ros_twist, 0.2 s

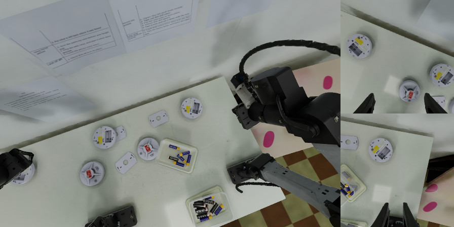R 227 -259 253, 39 6 -92, 19 -98 2, 21. L 300 444 242, 36 14 -92, 39 -92 1, 71. Camera 155 -6 746, 26 -8 -96, -34 -94 -1

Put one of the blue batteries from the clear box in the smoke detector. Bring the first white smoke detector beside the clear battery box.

right_twist: {linear: {x: -0.048, y: 0.077, z: -0.053}, angular: {x: -0.01, y: 0.09, z: 0.16}}
right_gripper: {position: 0.021}
left_twist: {linear: {x: 0.020, y: 0.071, z: -0.066}, angular: {x: -0.06, y: 0.10, z: 0.33}}
left_gripper: {position: 0.070}
